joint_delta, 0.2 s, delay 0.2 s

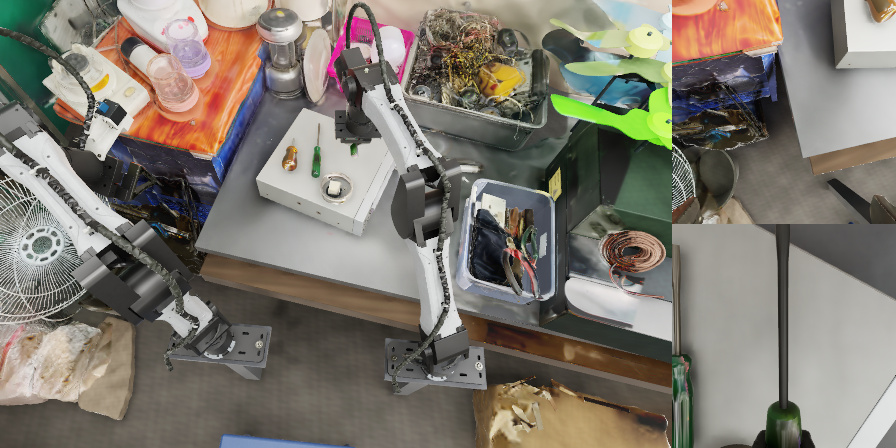R joints 25 133 135 -77 2 17, 459 -18 154, 25 7 -97, 15 -99 -4, 17. L joints 52 85 95 -89 33 69, 236 387 282, 53 -21 -82, -34 -94 2, 92. Camera -156 -18 884, 47 3 -88, 9 -100 2

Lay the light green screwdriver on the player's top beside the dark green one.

R514541492515523548493 L500500500500500500501
